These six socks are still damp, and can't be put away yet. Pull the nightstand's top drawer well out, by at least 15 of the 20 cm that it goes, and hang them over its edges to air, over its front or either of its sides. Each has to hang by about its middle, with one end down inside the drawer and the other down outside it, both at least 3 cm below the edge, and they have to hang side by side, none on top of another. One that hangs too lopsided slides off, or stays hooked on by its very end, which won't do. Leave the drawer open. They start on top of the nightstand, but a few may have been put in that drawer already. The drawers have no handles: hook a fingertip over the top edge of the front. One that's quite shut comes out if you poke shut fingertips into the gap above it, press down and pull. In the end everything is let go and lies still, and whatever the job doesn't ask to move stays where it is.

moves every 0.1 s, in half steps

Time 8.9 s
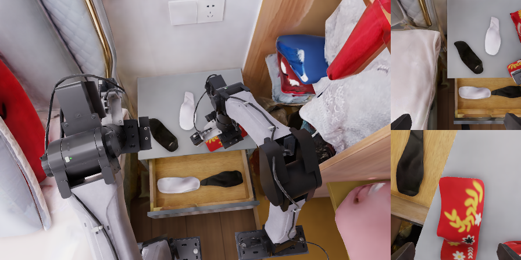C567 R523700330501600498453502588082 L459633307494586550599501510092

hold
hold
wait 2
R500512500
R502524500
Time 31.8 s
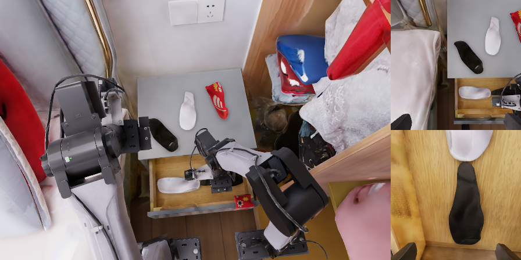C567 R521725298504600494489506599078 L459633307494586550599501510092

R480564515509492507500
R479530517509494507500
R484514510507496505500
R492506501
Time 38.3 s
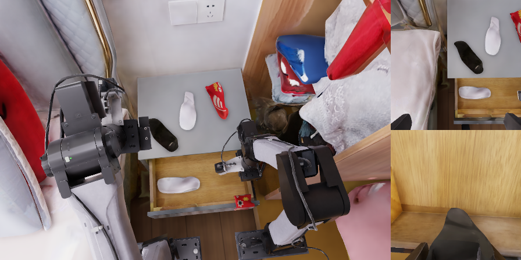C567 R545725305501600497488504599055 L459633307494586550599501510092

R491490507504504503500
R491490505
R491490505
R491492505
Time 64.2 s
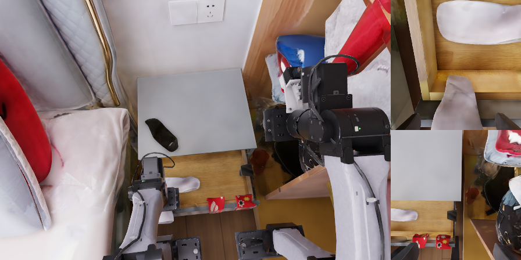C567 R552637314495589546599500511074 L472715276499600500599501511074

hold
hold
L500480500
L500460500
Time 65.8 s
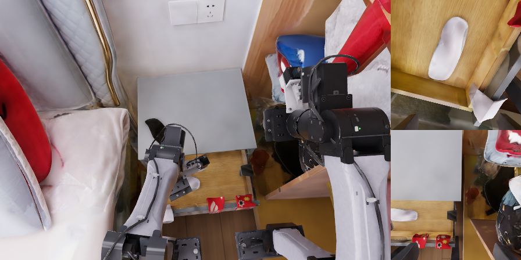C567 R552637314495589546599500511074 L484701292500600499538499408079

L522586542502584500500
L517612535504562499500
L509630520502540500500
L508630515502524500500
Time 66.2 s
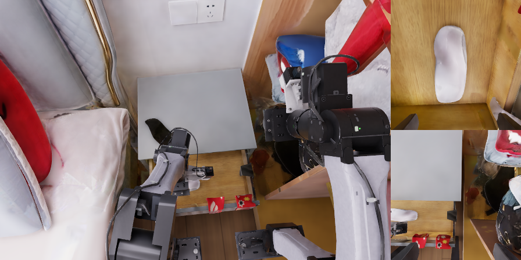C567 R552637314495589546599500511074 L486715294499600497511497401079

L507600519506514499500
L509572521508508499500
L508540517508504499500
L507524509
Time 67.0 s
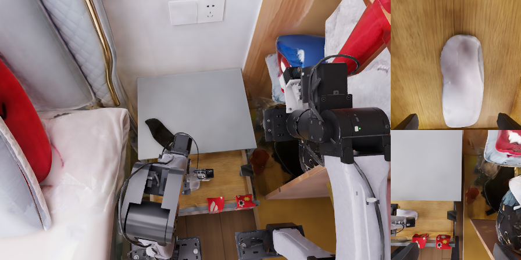C567 R552637314495589546599500511074 L487728297500600502506502400079

L499508490
L501502496
hold
hold
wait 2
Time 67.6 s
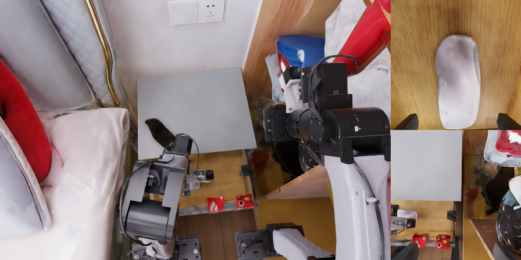C567 R552637314495589546599500511074 L487729297500600501505501400079

hold
hold
L502512498
L505524497
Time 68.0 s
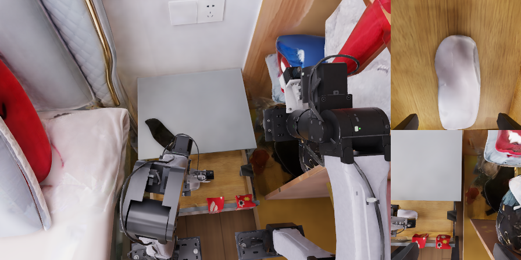C567 R552637314495589546599500511074 L487729297500600500505500400079

L507542497
L508554499
L507550507
L506540513506496499500
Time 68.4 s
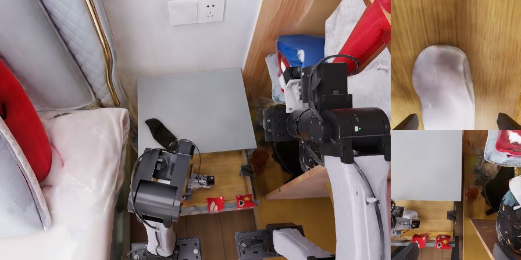C567 R552637314495589546599500511074 L488738293499600497503497400079

L505528519508496499500
L505522519508496499500
L504514515506494499500
L503506510504494499500
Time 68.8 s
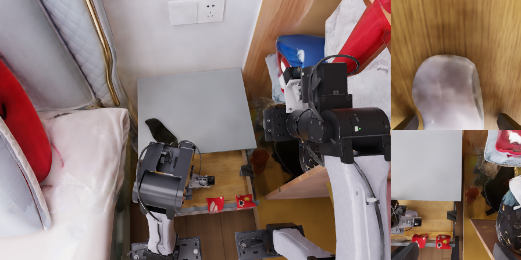C567 R552637314495589546599500511074 L488742295499600499502499400079

L501502508504494499495
L501502506502494500495
L499502504502494500491
L500500502500494500491
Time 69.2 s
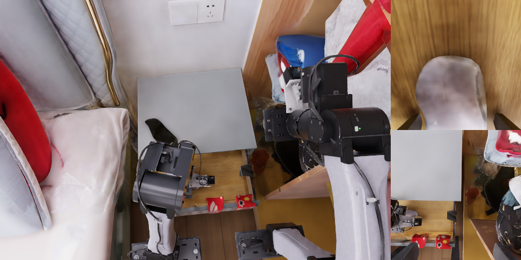C567 R552637314495589546599500511074 L488742295500600500503500400070

L499500504502494500491
L500500502500496500491
L500500502500498500491
L500500502500498500491
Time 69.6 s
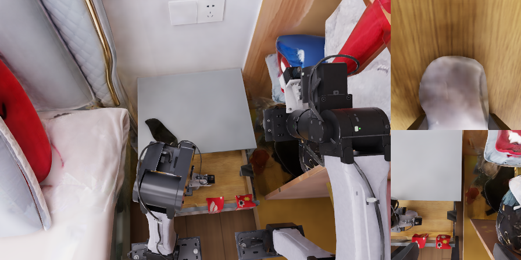C567 R552637314495589546599500511074 L488742296500600500505500400057

L500500502500500500491
L500500502500500500491
L500500502500500500495
L500478500500500500495
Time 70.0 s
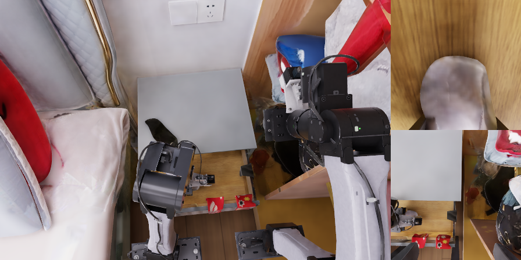C567 R552637314495589546599500511074 L488742296500600500505500400055

L500458500500500500495
L500418500500500500506
L501380504
L501358504
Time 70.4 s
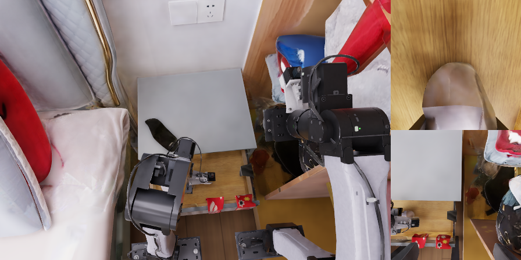C567 R552637314495589546599500511074 L489731297500600503505503400055

L499356496
L497360475490498501500
L495362461488496502500
L499358451488488502500
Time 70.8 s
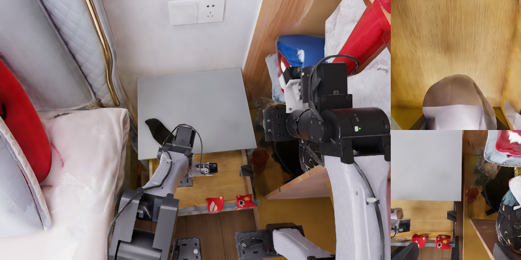C567 R552637314495589546599500511074 L489710299500600505507505400055

L502352446488482500500
L505360438488468500500
L506372430488458500500
L508404418488432500500
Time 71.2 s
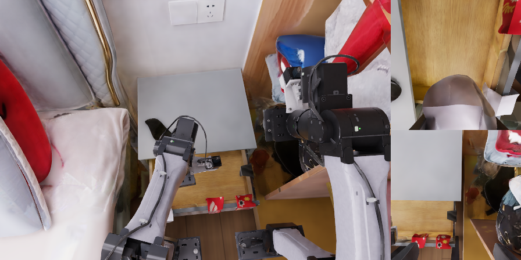C567 R552637314495589546599500511074 L491691295500600504521504402055

L509428412490410501500
L509458408492382499500
L511478411494360499500
L509496408496346499500
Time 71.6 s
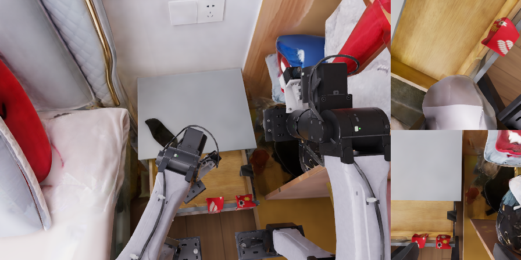C567 R552637314495589546599500511074 L493685284500600503568502426055

L509508406494340499500
L507516422496352499500
L505522438498364500500
L501538464500396500500
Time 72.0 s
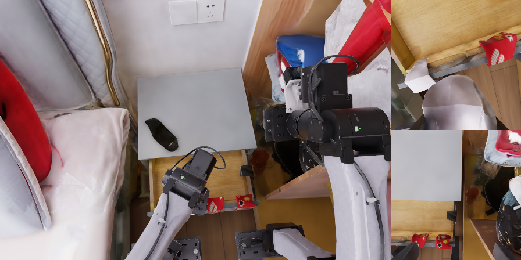C567 R552637314495589546599500511074 L495689272498600499599502484055

L500550486502422498500
L503562510505452497500
L506568531509474493500
L508572540509486493500
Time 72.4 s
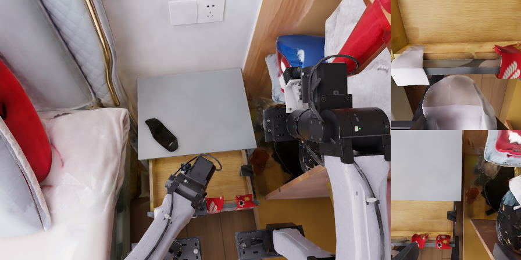C567 R552637314495589546599500511074 L493700271496600495600504508055

L508570544511492493500
L512564544513498492500
L510560544513500492500
L508550542513500492500
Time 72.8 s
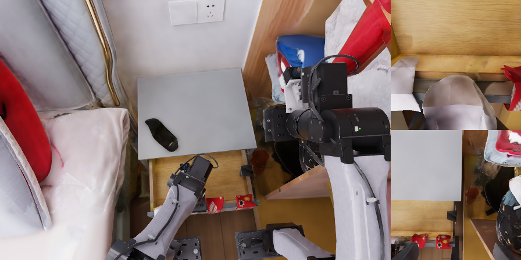C567 R552637314495589546599500511074 L493711274496600495599504512055

L509542538511502492500
L510524532511504493500
L509510523509506493500
L508500515509506493500
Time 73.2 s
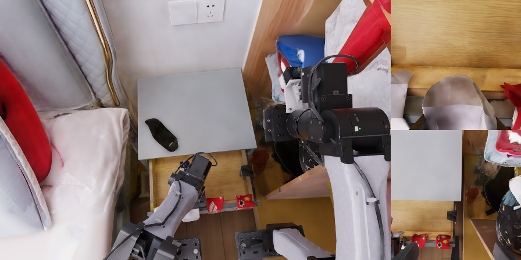C567 R552637314495589546599500511074 L494715277497600498599503513055

L505498511507506495500
L503498507505506497500
L501498504505504497500
L501498504503504496500
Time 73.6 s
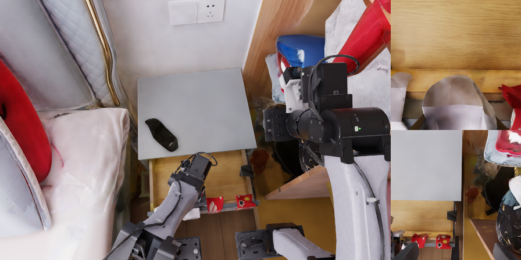C567 R552637314495589546599500511074 L494715278498600499599502512055

hold
L501496504
L504496503
L504496503
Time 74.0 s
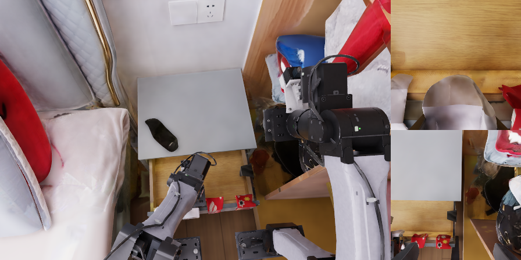C567 R552637314495589546599500511074 L494715278498600500599502510055

hold
hold
hold
L500506500
L500512500
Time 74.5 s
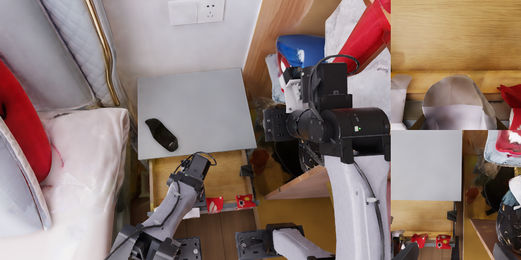C567 R552637314495589546599500511074 L494715278499600500599501510055

L500512500
L500510498
L498508498498500502520
L499508496498500502520
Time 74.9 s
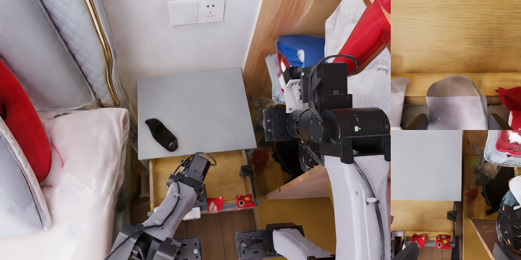C567 R552637314495589546599500511074 L494716279500600502599500510062

L497508495498500502512
L497508493
L497506493
L499504496
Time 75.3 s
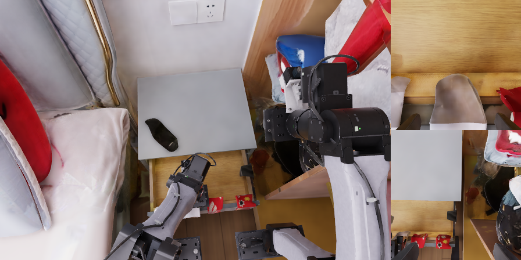C567 R552637314495589546599500511074 L494716279500600502599500510074

L498480498
L498456498
L495416505500498502500
L496380516502496502500
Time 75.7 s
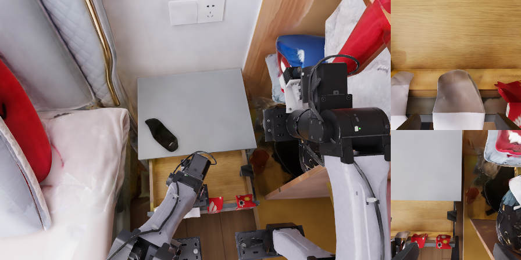C567 R552637314495589546599500511074 L495711280500600502599500511074

L478386543505486505500
L458408557503478510500
L432450583502466514500
L419476612505460519500
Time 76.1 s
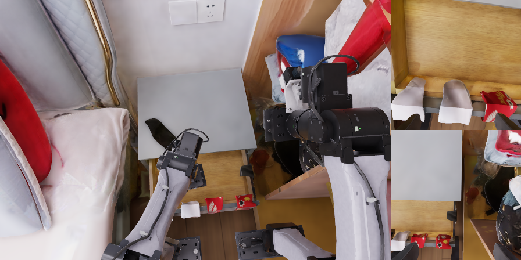C567 R552637314495589546599500511074 L490698292498600506597500526074

L414490637511456520500
L415490658521454519500
L416486674530452518505
L415484682536448517505
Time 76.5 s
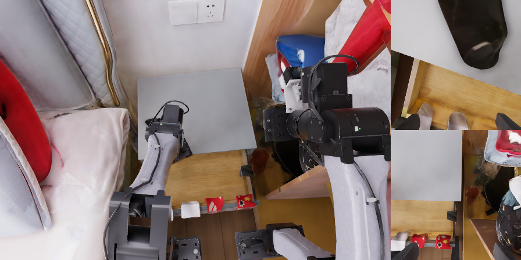C567 R552637314495589546599500511074 L478700310491599507590505544076

L419484670534450517505
L423486657532452515500
L440484621527460512500
L453484588523468509500
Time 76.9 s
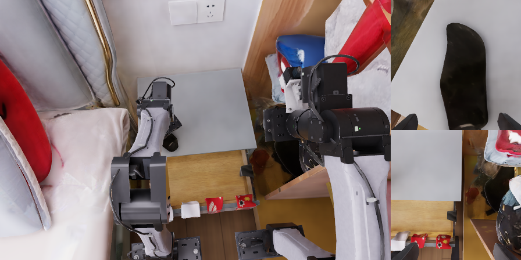C567 R552637314495589546599500511074 L468700334483597517577503564080

L468482552515478508500
L477482533511486508500
L482484526509490507500
L483486522509490507500
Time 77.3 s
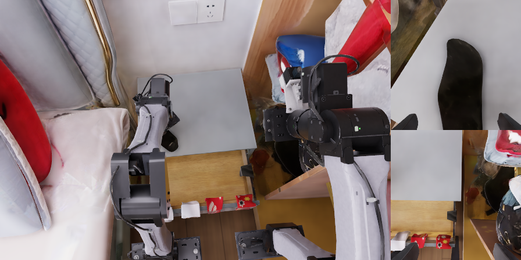C567 R552637314495589546599500511074 L466700337481597518574502567080

L485486522509490507500
L485486522509492507500
L487488518507494505500
L490492513506496503500
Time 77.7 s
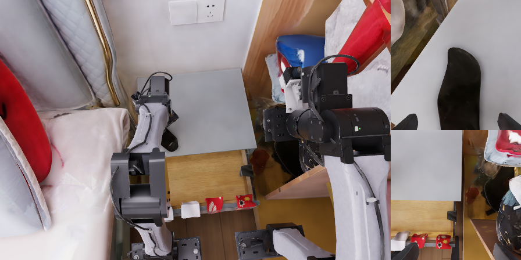C567 R552637314495589546599500511074 L465699339479595521572501569080

L493496507
hold
hold
hold
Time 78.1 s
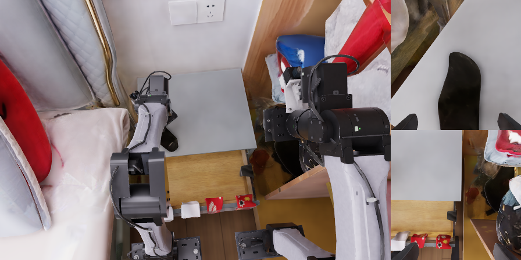C567 R552637314495589546599500511074 L464698340478595521571501570080

hold
L502512498
L502522498
L502544498
L503566492496498499500
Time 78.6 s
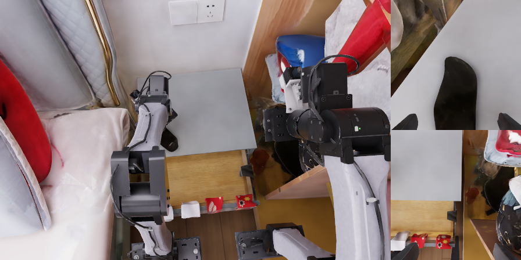C567 R552637314495589546599500511074 L464700341478595523571500570080

L502570486
L502562484
L502544486
L502534488
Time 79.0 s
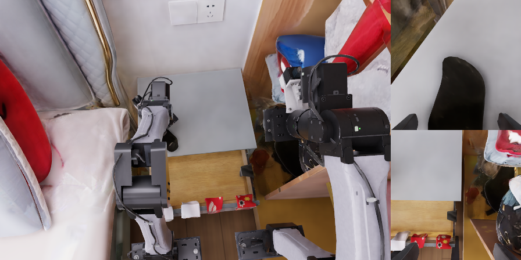C567 R552637314495589546599500511074 L464707341478595522571501571080

L502528486
L502524484
L503522482496500499495
L503520480494500499495
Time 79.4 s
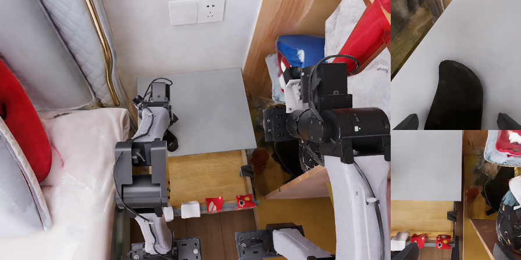C567 R552637314495589546599500511074 L464709342478595523571499571077

L503520478494500501491
L503520478494502501491
L503516480494502499491
L503508490496502499491
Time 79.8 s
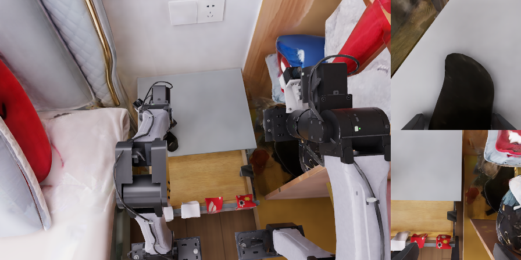C567 R552637314495589546599500511074 L464711340477595521570501571067

L503502496498502500491
L503502496498502500491
L503502496498502500491
L503502496498502500491
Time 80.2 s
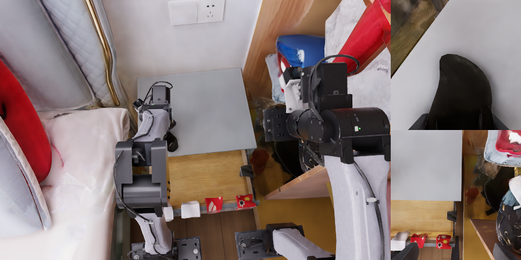C567 R552637314495589546599500511074 L464711340477595521570501571056

L503502496498502500491
L501502496498500500495
L501502496498500500495
L501502496498500500495
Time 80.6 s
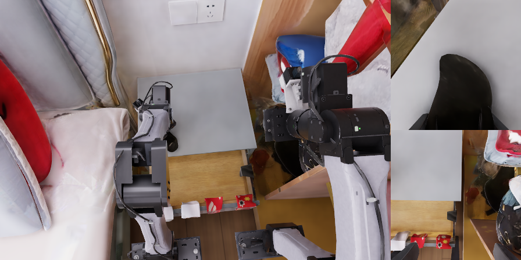C567 R552637314495589546599500511074 L464711340477595521570501571055

L501502496498500500506
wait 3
L501480494498506502500
L499456490498510502500
L499414482495518503500
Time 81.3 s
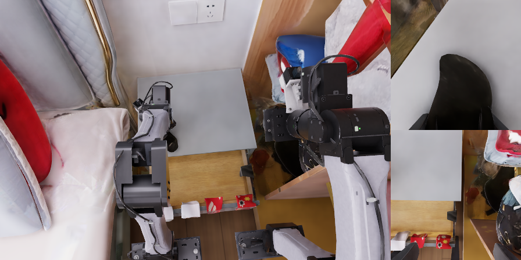C567 R552637314495589546599500511074 L464711339477595520572502570055

L496372471495526505500
L496342471495540507500
L493330477499550508500
L489360462489572508500
